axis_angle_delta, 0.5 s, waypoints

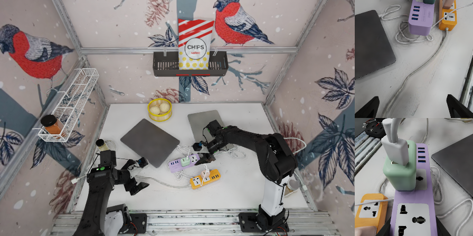R 268 -20 84, -28 75 -60, 94 34 -2, 48. L 176 228 112, 32 -59 -74, -88 -48 0, 91. Camera -115 69 875, 64 0 -77, -1 -100 0

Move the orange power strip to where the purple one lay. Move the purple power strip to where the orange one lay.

right position: -2.4 5.9 -1.6; rotation: -0.07 -0.12 0.99 6.8; gripper: 0.5
left position: 0.6 4.8 1.8; rotation: -0.37 -0.14 -0.92 6.7; gripper: 9.2
